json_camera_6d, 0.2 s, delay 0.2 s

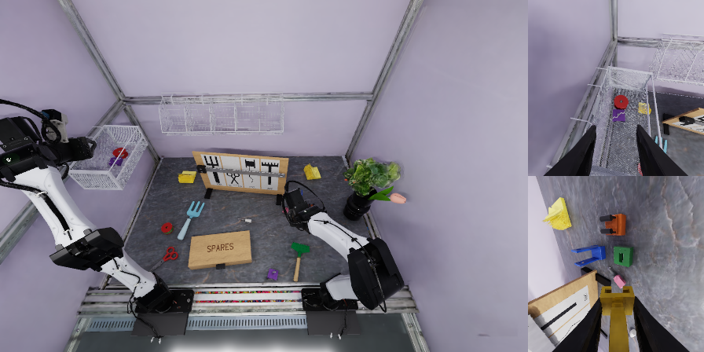R 140 157 895, 5 6 100, 0 100 -6, 38. L -594 -101 668, -15 -34 93, 98 -14 11, 50. Camera 886, -1 -63 -77
{"right": {"position": [0.140, 0.157, 0.895], "rotation": [0.999, -0.001, -0.052, -0.002, 0.998, -0.060], "gripper": 0.038}, "left": {"position": [-0.594, -0.101, 0.668], "rotation": [-0.091, -0.931, -0.353, 0.984, -0.138, 0.111], "gripper": 0.050}}

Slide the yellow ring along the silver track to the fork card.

{"right": {"position": [0.128, 0.092, 0.886], "rotation": [0.996, 0.051, -0.067, -0.022, 0.923, 0.383], "gripper": 0.031}, "left": {"position": [-0.593, -0.101, 0.668], "rotation": [-0.089, -0.932, -0.352, 0.984, -0.137, 0.112], "gripper": 0.049}}
